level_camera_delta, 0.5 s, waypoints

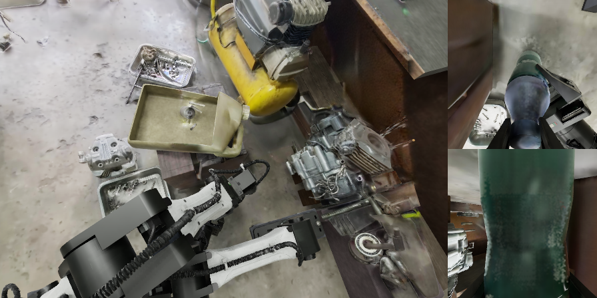R 58 798 62, 31 38 87, -95 6 31, 68. L 58 697 67, 1 100 3, 40 3 -91, 29. Camera 928, 12 93 34, 99 -13 0

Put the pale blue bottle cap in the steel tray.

R490501501502499505459 L489491494496477503471
